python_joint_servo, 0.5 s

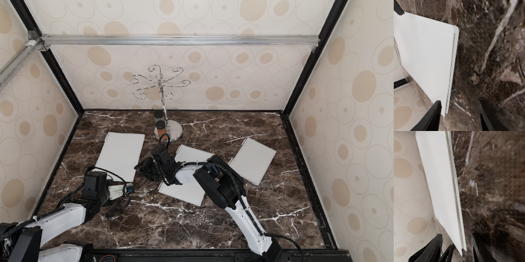R joints 48 136 84 18 -21 77, 363 177 26, 27 82 -51, -18 -48 -86, 39. L joints -9 69 17 3 -10 77, 281 288 28, 66 7 -75, -74 -10 -66, 49. Camera -124 -57 886, 64 -2 -77, -1 -100 1
right.servo_j([0.831, 2.367, 1.469, 0.309, -0.362, 1.351])
right.gripper.move(0.039)
left.servo_j([-0.158, 1.210, 0.293, 0.061, -0.174, 1.352])
left.gripper.move(0.049)

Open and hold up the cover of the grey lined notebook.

right.servo_j([0.835, 2.394, 1.469, 0.338, -0.352, 1.351])
right.gripper.move(0.040)
left.servo_j([-0.162, 1.232, 0.266, 0.117, -0.203, 1.348])
left.gripper.move(0.050)
